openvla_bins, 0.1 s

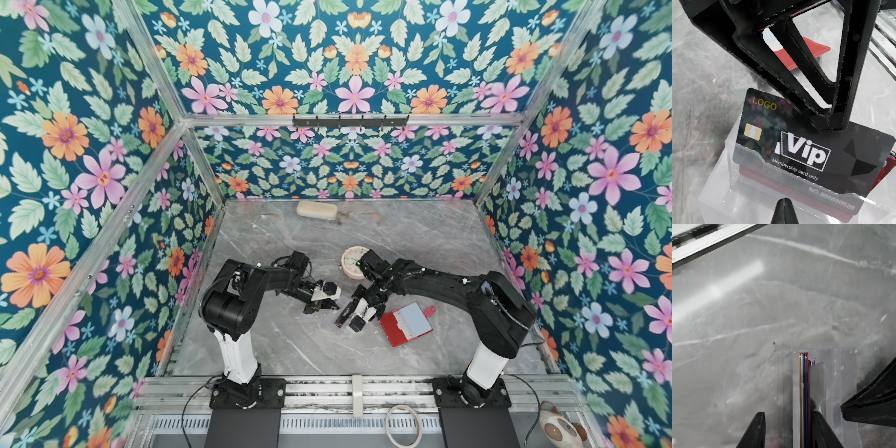R 54 283 835, -53 71 47, -76 -64 11, 29. L -3 269 884, 84 48 24, -25 74 -62, 0. Camera 911, 0 -62 -78

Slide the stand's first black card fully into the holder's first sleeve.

128 128 127 128 128 128 74 128 128 128 128 128 128 0
